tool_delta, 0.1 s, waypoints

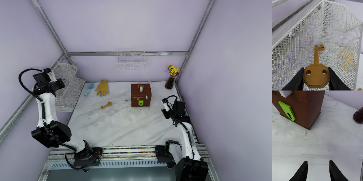R 234 733 391, -25 70 67, 87 -15 48, 39. L -582 553 516, -36 53 77, 91 0 42, 42. Camera 904, 0 78 63, 100 0 0

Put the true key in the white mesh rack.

R500499500499499500501 L476500509501494499499
